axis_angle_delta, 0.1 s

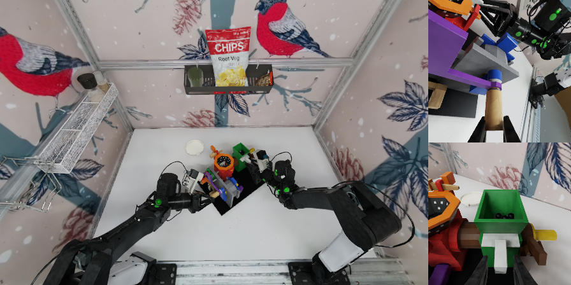R 407 -103 112, 78 56 -27, 58 -81 0, 29. L 233 81 127, 21 -91 -37, -59 -42 69, 17. Camera -51 62 798, 65 0 -76, -1 -100 -1

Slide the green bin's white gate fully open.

right position: 0.5 0.4 0.3; rotation: 0.80 -0.15 -0.57 0.7; gripper: 3.1
left position: 0.0 0.0 0.0; rotation: 0.73 -0.67 -0.15 0.1; gripper: 0.0
